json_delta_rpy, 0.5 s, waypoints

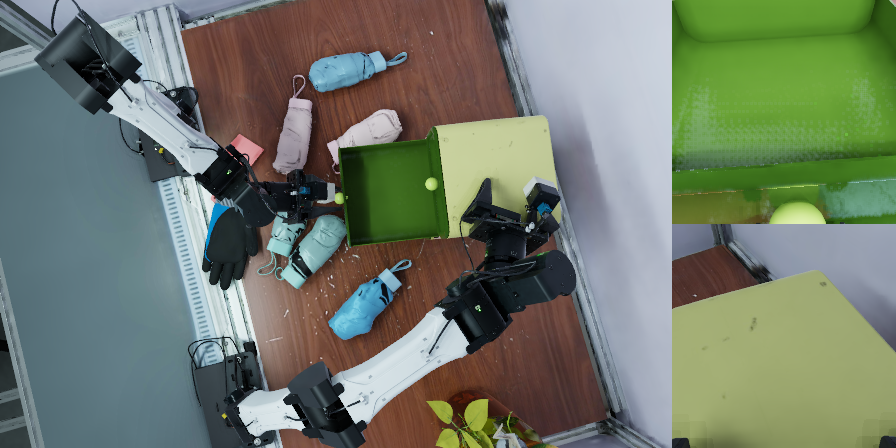R 570 -24 240, 49 76 -43, 84 -55 -1, 79. L 285 59 113, 89 -21 -40, -23 -97 -2, 31. Camera 269 -38 915, 1 6 -100, 97 -25 -1

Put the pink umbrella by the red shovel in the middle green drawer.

{"right": {"position": {"x": -47.3, "y": 5.1, "z": 29.2}, "rotation": {"roll": -5.9, "pitch": 4.2, "yaw": 1.4}}, "left": {"position": {"x": -22.4, "y": 76.4, "z": 41.4}, "rotation": {"roll": 7.4, "pitch": 7.8, "yaw": -4.4}, "grip": 1.00}}
